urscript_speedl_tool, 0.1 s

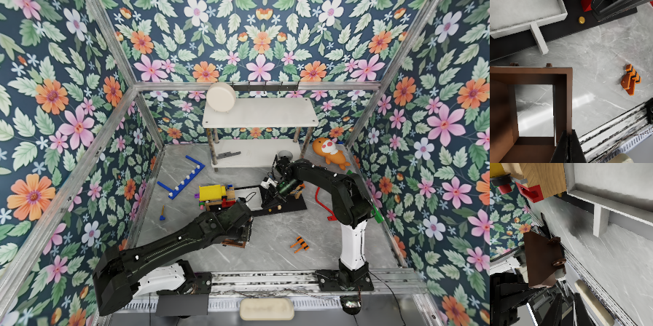R 88 785 397, -72 53 -45, 60 80 -3, 12. L 6 765 279, 41 87 28, 90 -35 -26, 4. Camera 908, 0 78 63, 100 0 0

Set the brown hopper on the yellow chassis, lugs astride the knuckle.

speedl(in_tool([0.003, 0.000, -0.003, 0.00, 0.00, 0.00]), a=5) # right
rq_move(222) # right
speedl(in_tool([-0.018, 0.051, 0.029, -0.29, 0.01, 0.25]), a=5) # left
rq_move(255) # left
